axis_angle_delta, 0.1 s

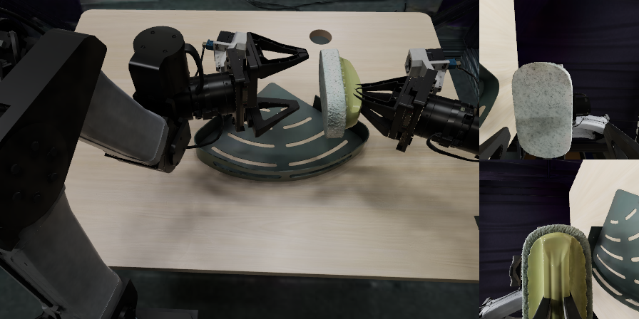R 311 -5 153, 45 88 -11, -3 -11 -99, 12. L 317 82 169, 25 -97 -2, 3 -2 100, 95. Camera -47 131 555, 52 4 -85, 5 -100 -2

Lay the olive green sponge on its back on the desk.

right position: -0.1 -0.8 1.7; rotation: 0.90 -0.38 -0.20 5.0; gripper: 0.0
left position: 0.0 -0.9 0.1; rotation: -0.69 -0.65 0.31 0.7
